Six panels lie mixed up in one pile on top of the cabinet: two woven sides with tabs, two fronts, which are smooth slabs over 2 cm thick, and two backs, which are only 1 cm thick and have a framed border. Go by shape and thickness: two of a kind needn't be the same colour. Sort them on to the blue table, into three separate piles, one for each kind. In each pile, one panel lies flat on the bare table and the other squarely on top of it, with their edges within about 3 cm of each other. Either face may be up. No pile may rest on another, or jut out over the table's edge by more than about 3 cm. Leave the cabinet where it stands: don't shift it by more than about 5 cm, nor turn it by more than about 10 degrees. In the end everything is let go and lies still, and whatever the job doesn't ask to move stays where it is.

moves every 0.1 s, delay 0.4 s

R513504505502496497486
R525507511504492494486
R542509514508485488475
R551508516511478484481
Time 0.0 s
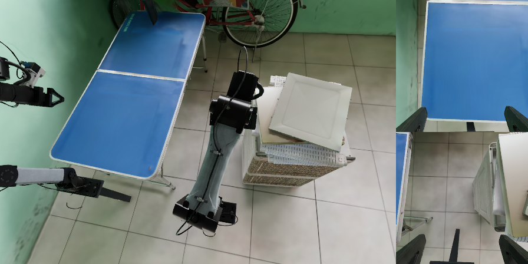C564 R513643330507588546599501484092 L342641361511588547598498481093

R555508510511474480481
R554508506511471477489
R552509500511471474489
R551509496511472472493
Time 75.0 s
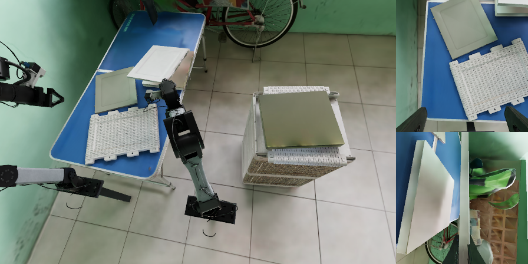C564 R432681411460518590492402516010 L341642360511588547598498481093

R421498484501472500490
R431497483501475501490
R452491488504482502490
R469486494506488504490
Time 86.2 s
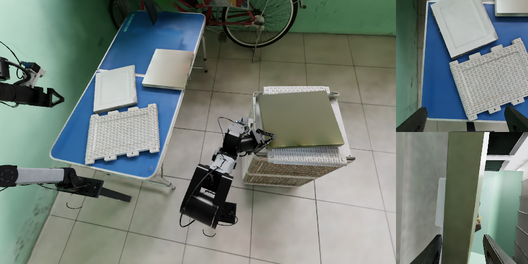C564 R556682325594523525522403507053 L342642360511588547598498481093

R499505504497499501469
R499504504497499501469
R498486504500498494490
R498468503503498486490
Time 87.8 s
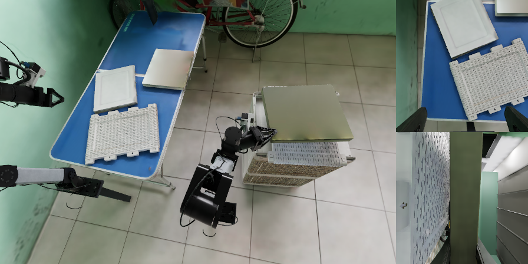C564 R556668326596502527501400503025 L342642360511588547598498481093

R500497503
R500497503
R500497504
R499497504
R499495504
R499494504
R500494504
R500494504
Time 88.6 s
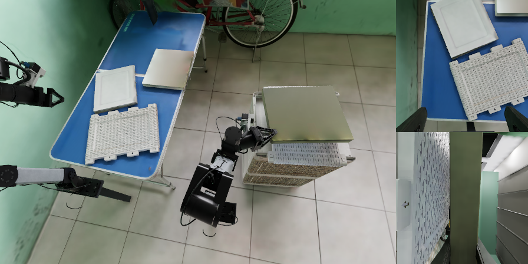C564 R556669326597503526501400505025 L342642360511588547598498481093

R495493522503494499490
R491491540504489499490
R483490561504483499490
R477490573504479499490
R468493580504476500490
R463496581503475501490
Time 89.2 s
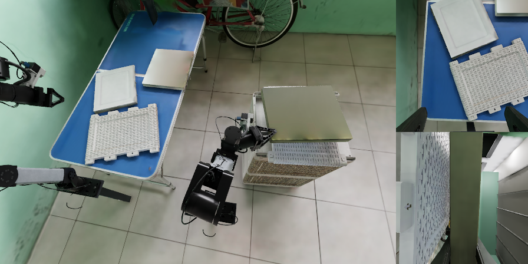C564 R555670330596503529501400505025 L342642360511588547598498481093

R457499579503474501490
R454501577502475502490
R448503574502475502490
R445503572502475502490
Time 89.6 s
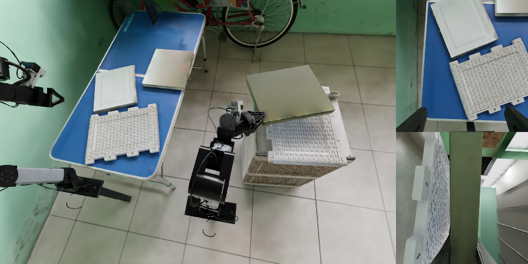C564 R547670353588503548501400504025 L342642360511588547598498481093

R441504568502475503490
R438506565502476503490
R434507561502476503490
R431507558501476503490
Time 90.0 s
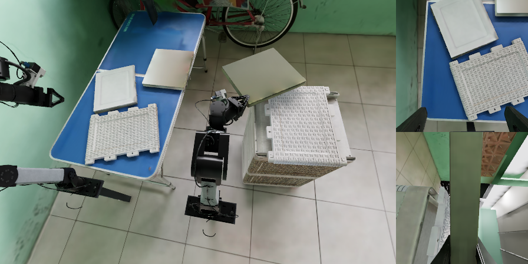C564 R532673376573504568500400506025 L342642360511588547598498481093

R428507553501476504490
R426506550501476504490
R424505546501477504490
R422505543501477504490
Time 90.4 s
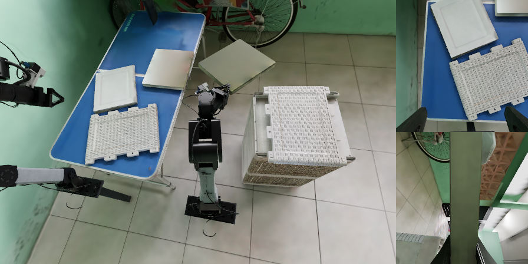C564 R510679397553508585500400509025 L342642360511588547598498481093

R419506539501477504490
R418506535501477503490
R416506531501478503490
R415505527500478503490
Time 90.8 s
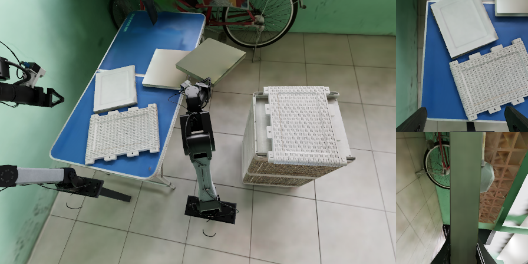C564 R490683410535511593500401512025 L342642360511588547598498481093

R424504521501480503490
R433502516501482503490
R453497513504487504490
R469492510506492504490
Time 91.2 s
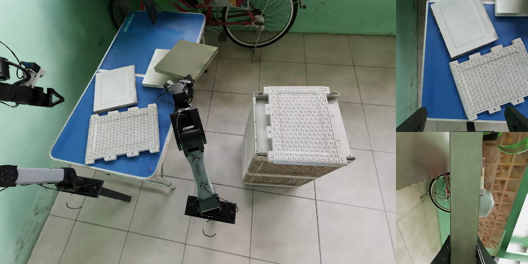C564 R464688420514514598498401514025 L342642360511588547598498481093

R488496506503496503490
R500502502500499501490
R501501502
hold
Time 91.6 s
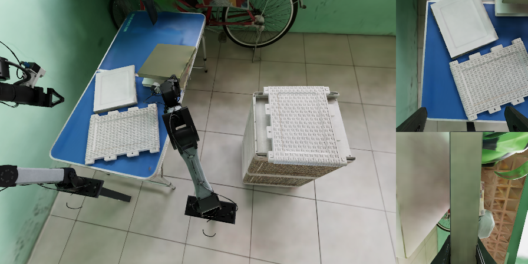C564 R448691424499513599498401513025 L342642360511588547598498481093

hold
hold
hold
R498501501
R498500501
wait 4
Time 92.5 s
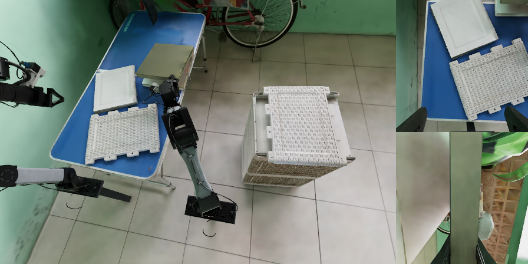C564 R447691424498513599498401513025 L342642360511588547598498481093

hold
hold
R500498501
R500498501
R500498501
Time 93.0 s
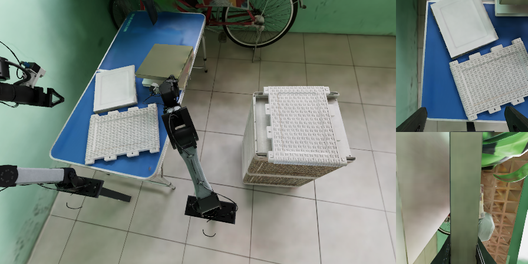C564 R447691424498513599498401513025 L342642360511588547598498481093

R503507504
R505517507
R506525506
R507528504
R505520502499500499504
R504519501
R504516501492500498514
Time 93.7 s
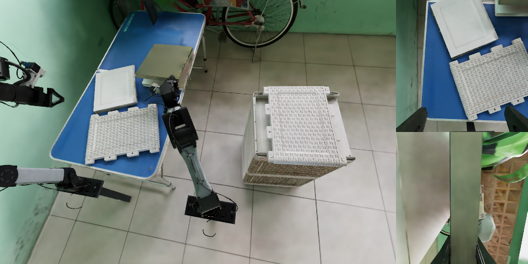C564 R447696426497513599499401513025 L342642360511588547598498481093

R504514501487500498507
R504511502483500498512
R503498505485501500506
R504497503483501500515
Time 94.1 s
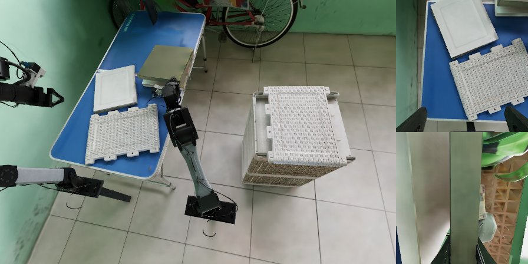C564 R447699427497513599500401513029 L342642360511588547598498481093

R504500501482500500511
R505512498479500500516
R505525495478500499511
R505527493478500499514
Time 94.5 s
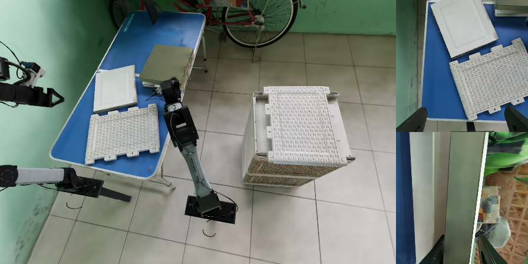C564 R447702429498533594498406533046 L342642360511588547598498481093

R504528493479500499509
R501513494488499499505
R498497495497499500500
R498498495
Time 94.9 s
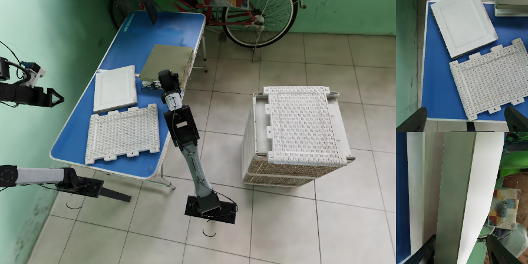C564 R448701430499552585498415552066 L342642360511588547598498481093

R498499495
R499499495
R499499496
R500499496
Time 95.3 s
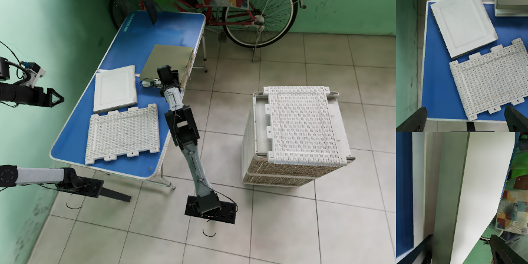C564 R448701429499558581499419558070 L342642360511588547598498481093

R500499496
R499499496
R499499495
R499499496
R499499496
R499499496
R499499496
R500499496
R497500483493498499500
R494501471488498500500
R495498465486498500500
R495494465488498500500
R494462474496499501500
R494432481503499502500
R526439491506501501500
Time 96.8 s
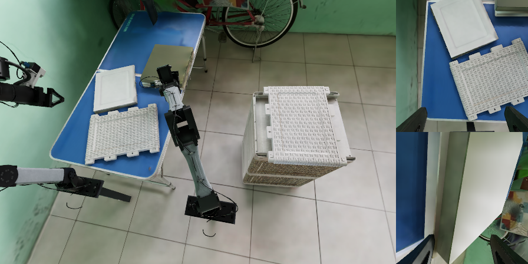C564 R449702424499567575498425567070 L342642360511588547598498481093

R557459498507502500500
R580482497504503499500
R593501494501504496500
R586502488501502496495
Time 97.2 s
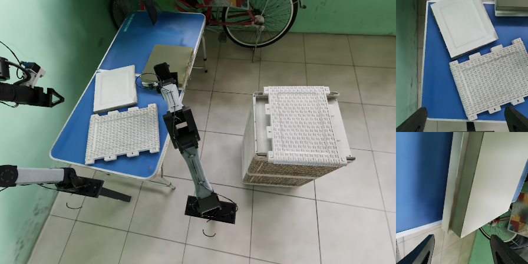C564 R448690417498569572498428569070 L342642360511588547598498481093

R575494484503500497495
R570486479504499497495
R568484476505498498500
R570486472505499497500
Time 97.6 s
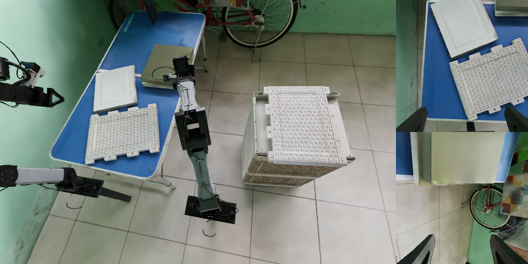C564 R478686418505565576505424564068 L342642360511588547598498481093

R569490468504499497500
R565492463504499497500
R563491460504499498500
R560490456505499498494
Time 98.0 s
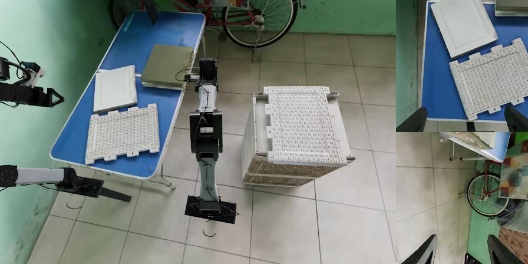C564 R504681413508559581507419558064 L342642360511588547598498481093

R557489453505499497494
R553490448505500497495
R549491446505500497500
R545492442505500498500
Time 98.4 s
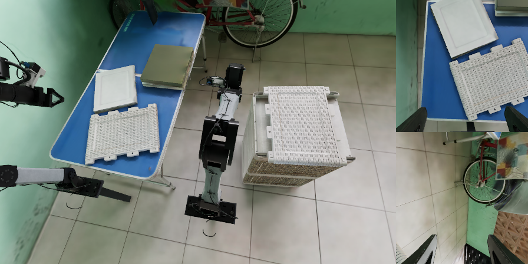C564 R532677399514553584510415552060 L342642360511588547598498481093

R542494439505499498500
R537495435506499497500
R532497433506499497500
R525499431506499497495
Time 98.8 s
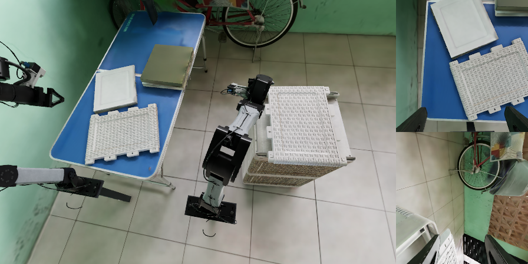C564 R551673384520547586511412545056 L342642360511588547598498481093

R520500429506500497500
R513501427506500497500
R508502426507500497500
R500503425507500497500
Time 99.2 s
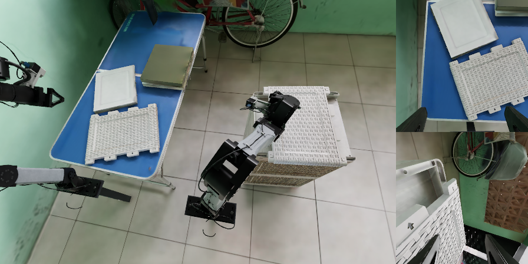C564 R567670362527539588512408537054 L342642360511588547598498481093

R494505425507500498500
R484506426508500497500
R478505427509500496500
R468506430509500497500
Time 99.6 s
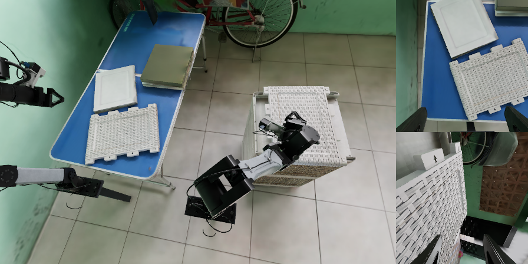C564 R576668335536530589511405528052 L342642360511588547598498481093

R461506433509500497500
R455512444509499497500
R453518454510499497500
R462536475508497501500
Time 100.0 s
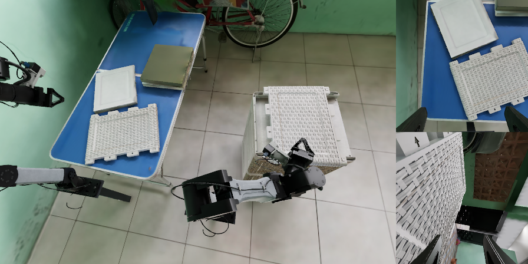C564 R574668307545520587509402518052 L342642360511588547598498481093

R472552491507496507500
R485556507505495510500
R492553514504497511500
R503532521502499507500
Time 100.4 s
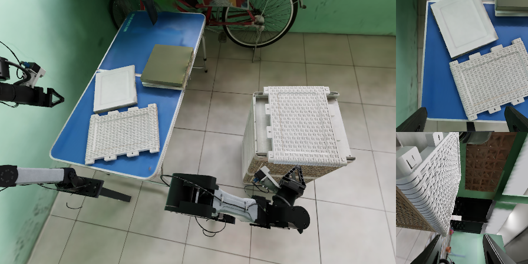C564 R564670288551508585499400509052 L342642360511588547598498481093

R512518526501500506500
R508510517501503506500
R504508505500504505500
R500508499500504504500
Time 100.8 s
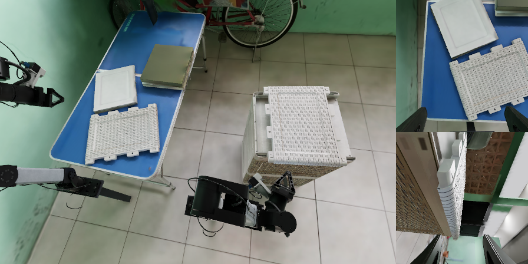C564 R563683292546506589499400507052 L342642360511588547598498481093

R498508500500503504500
R498507500500502503500
R497507500500502503500
R497507500500502503500
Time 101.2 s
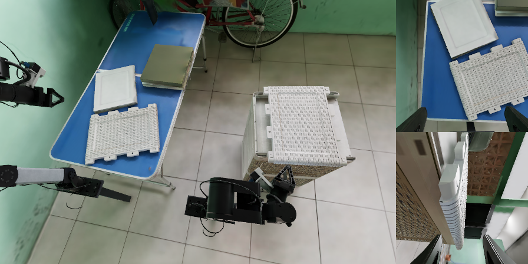C564 R565684296546506588502400506052 L342642360511588547598498481093

R497507500500502503500
R497507500500502503500
R497508501500502503500
R497508501500502503500
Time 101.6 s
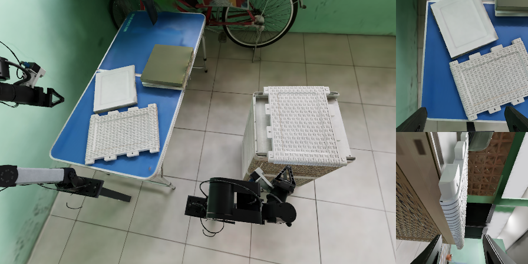C564 R565684296546506588502400506052 L342642360511588547598498481093

R496508501500501503500
R496509501500501504500
R496509501500501504500
R496509501500501503500
R502511507500501503500
R507513514500502503500
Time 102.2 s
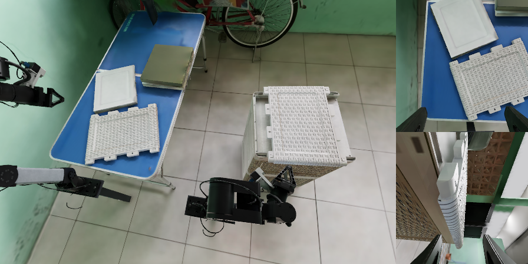C564 R565684296547506588501400506052 L342642360511588547598498481093

R510512518500502504500
R513509517500503504500
R513506516500504503500
R512507516500504503500
R511507517500504503500
R511508517500504503500
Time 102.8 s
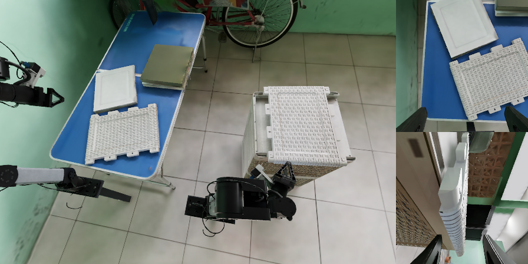C564 R567685301545506589501400506052 L342642360511588547598498481093

R505508509499504503500
R500509503499503504500
R496507503499501503460
R495506503499500503460
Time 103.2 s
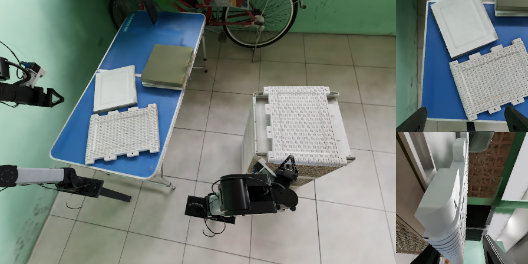C564 R571685307547506588502400506052 L342642360511588547598498481093

R495505503499499502469
R494507503499499503480
R494506503499499503480
R494507503499499503480
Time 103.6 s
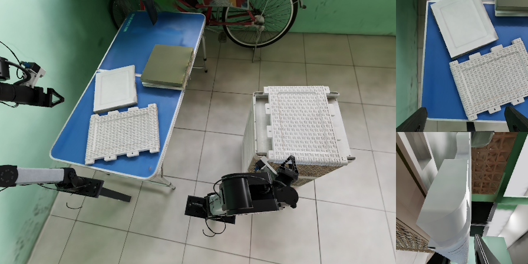C564 R572685307549506587502400506021 L342642360511588547598498481093

R492509498500499504490
R489511494501499505490
R488510492502499506490
R488510490503499506490
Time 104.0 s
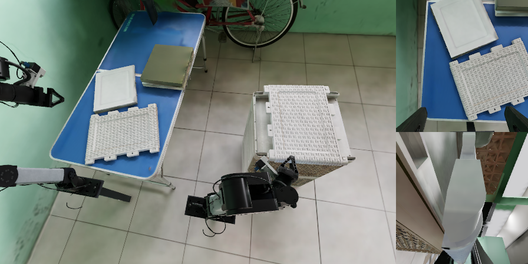C564 R572685307549506587502400506021 L342642360511588547598498481093

R492506494502499504490
R495503498501500503490
R496503500500500502532
R496503500500500502532
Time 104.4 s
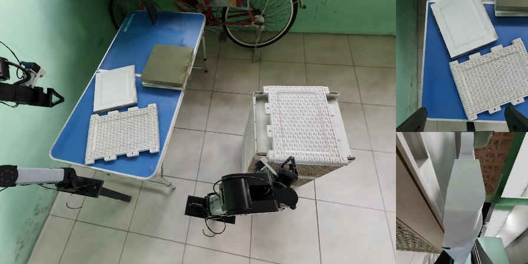C564 R571685305548504588501400504020 L342642360511588547598498481093

R496503500500500502523
R496503500
R496503500
R496503500
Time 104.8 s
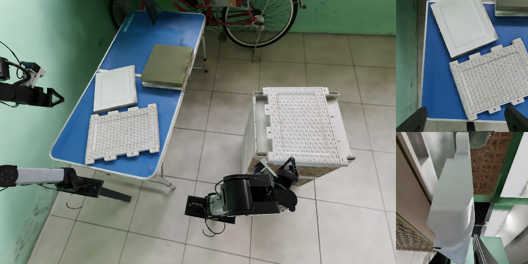C564 R571685304548504588501400504051 L342642360511588547598498481093

R498501505499500500500
R501498509498500499500
R502499511497500498500
R504499511497501497500
R503503505497502498500
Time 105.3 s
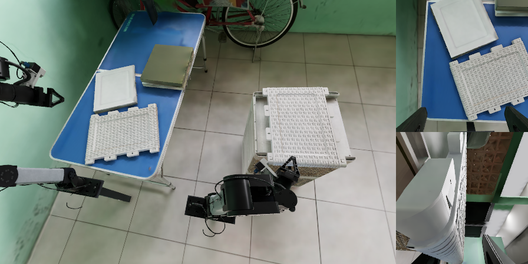C564 R571685305547505588503400504051 L342642360511588547598498481093

R500506502498501500500
R499504502499500500460
R499503502499500500460
R498503503499500499470
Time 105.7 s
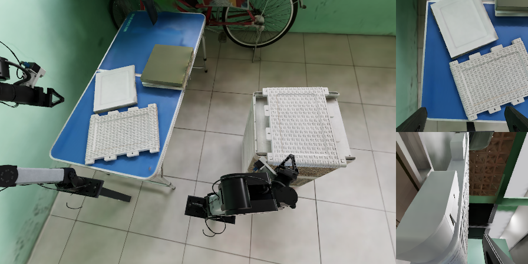C564 R571686307548507588505400505051 L342642360511588547598498481093

R497507503499500502480
R497508503499500503480
R497508502499500503480
R500490503501500500490
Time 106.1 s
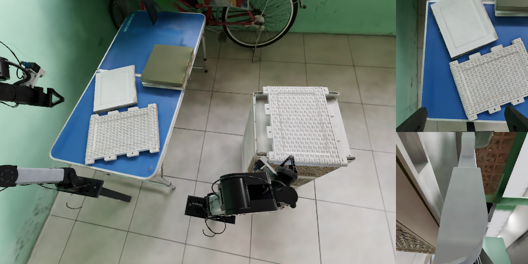C564 R572685307548506587502400506021 L342642360511588547598498481093

R503471503503500496490
R502459503504499495490
R502453503505499495490
R501454502505499495490
R501454502504499493490
